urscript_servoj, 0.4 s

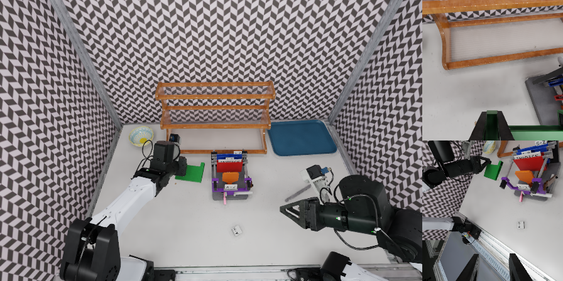R joints 45 41 66 -61 -13 39, 125 -129 305, 39 72 -58, 37 -69 -62, 35. L joints -16 80 53 -15 -2 -5, 389 200 154, 72 -18 -67, -20 -98 5, 13. Camera -104 64 875, 64 1 -77, -1 -100 -2
servoj([0.7907, 0.7150, 1.1455, -1.0612, -0.2307, 0.6800]) # right
rq_move(159) # right
servoj([-0.2778, 1.3934, 0.9281, -0.2554, -0.0276, -0.0817]) # left
rq_move(219) # left

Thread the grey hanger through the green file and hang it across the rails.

rq_move(158) # right
servoj([-0.3659, 1.1446, 0.8094, -0.1914, 0.1431, 0.0376]) # left
rq_move(255) # left
